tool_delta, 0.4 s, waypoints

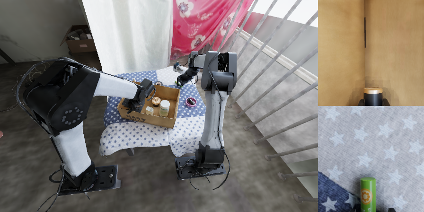R 173 555 616, -26 91 31, 77 0 64, 33. L -142 543 395, -38 83 40, 85 48 -19, 19. Camera 580, 3 80 59, 100 -4 0

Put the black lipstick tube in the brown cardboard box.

R500500500500500500499 L498498498501499501489
